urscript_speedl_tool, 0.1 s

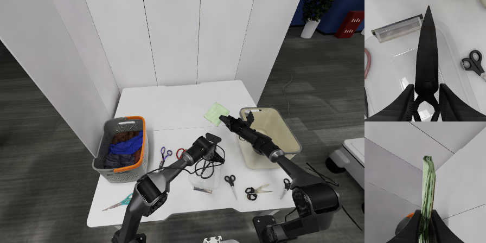R 191 587 571, -59 13 79, 46 86 20, 7. L 123 734 438, 23 92 33, 84 -1 -54, 26. Camera 936, -2 73 69, 100 3 0

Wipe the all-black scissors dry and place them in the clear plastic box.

speedl(in_tool([0.000, 0.000, 0.000, 0.00, 0.00, 0.00]), a=5) # right
rq_move(255) # right
speedl(in_tool([-0.044, 0.003, 0.097, 0.00, 0.00, 0.00]), a=5) # left
rq_move(255) # left
